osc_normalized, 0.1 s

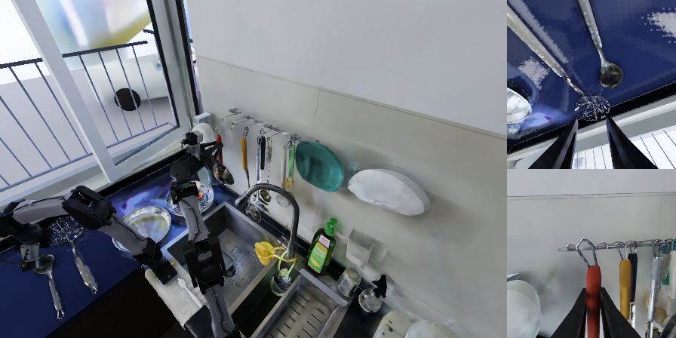R 333 140 526, 96 -7 28, -6 -100 -5, 19. L -283 537 174, 0 33 -95, -88 45 16, 42. Camera -95 -428 984, 57 52 -63, 67 -74 -1

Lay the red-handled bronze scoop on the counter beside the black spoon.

[-0.081, -0.023, -0.011, -0.010, 0.008, 0.156, 1.00, 0.097, 0.054, 0.091, 0.027, 0.090, -0.174, 0.08]
